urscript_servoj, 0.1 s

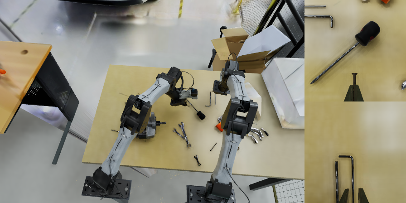R joints -9 141 124 -53 -1 -2, 551 -316 56, 33 -4 -94, -13 -99 0, 14. L joints -28 147 130 -56 37 63, 444 -118 61, -7 -64 -77, -99 11 0, 3. Camera -109 30 918, 54 3 -84, 8 -100 1
servoj([-0.1587, 2.4616, 2.1623, -0.9315, -0.0134, -0.0292]) # right
rq_move(217) # right
servoj([-0.4825, 2.5719, 2.2737, -0.9733, 0.6383, 1.0990]) # left
rq_move(248) # left

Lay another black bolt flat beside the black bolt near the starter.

rq_move(218) # right
servoj([-0.4840, 2.5862, 2.2953, -0.9831, 0.6367, 1.0996]) # left
rq_move(255) # left
